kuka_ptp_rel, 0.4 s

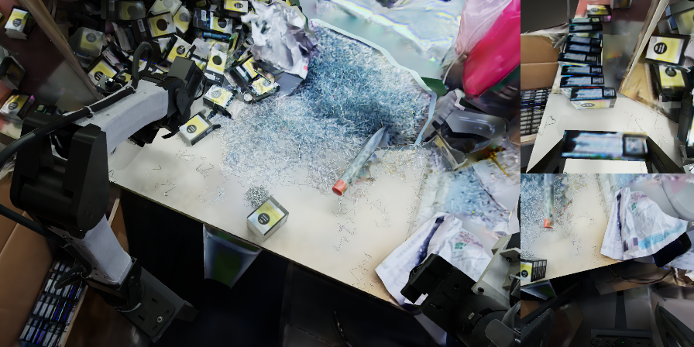R joints -1 79 98 -86 -5 4, 277 -214 292, 39 10 -91, -3 -99 -12, 92. L joints 17 103 69 -51 -50 -86, 281 453 112, -17 76 -63, 97 25 5, 67. Camera 89 -42 800, 34 24 -91, 58 -81 0

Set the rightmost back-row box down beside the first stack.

R: PTP_REL {A1 10.28, A2 3.44, A3 0.10, A4 0.97, A5 -1.25, A6 17.80}
L: PTP_REL {A1 -2.37, A2 -6.67, A3 -0.41, A4 -3.86, A5 9.33, A6 -2.67}
L: GRIP(63.0)
